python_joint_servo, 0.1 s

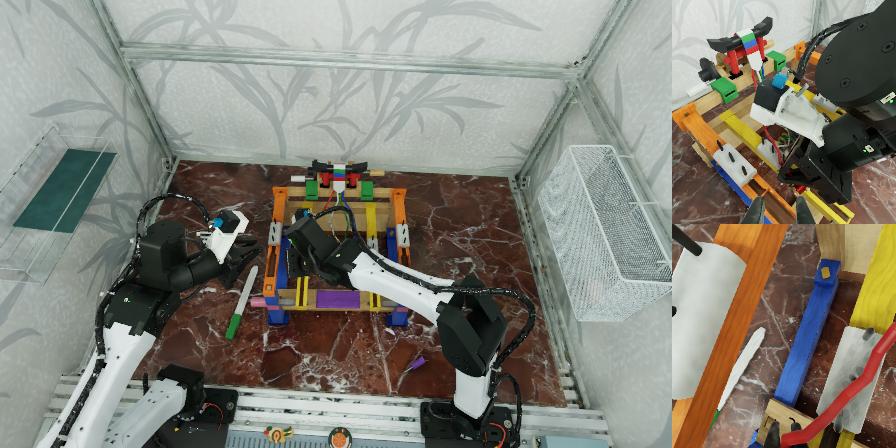R joints 55 106 86 -28 5 36, 301 98 155, 44 49 -76, 37 -86 -34, 5. L joints -11 44 52 -31 31 13, 246 160 297, 65 -66 -37, -71 -70 0, 16. Camera -155 -23 967, 57 3 -82, 6 -100 0
right.servo_j([0.956, 1.857, 1.494, -0.492, 0.090, 0.624])
right.gripper.move(0.005)
left.servo_j([-0.188, 0.771, 0.910, -0.547, 0.544, 0.234])
left.gripper.move(0.016)

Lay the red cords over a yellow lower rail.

right.servo_j([0.966, 1.851, 1.451, -0.378, 0.115, 0.624])
right.gripper.move(0.004)
left.gripper.move(0.017)
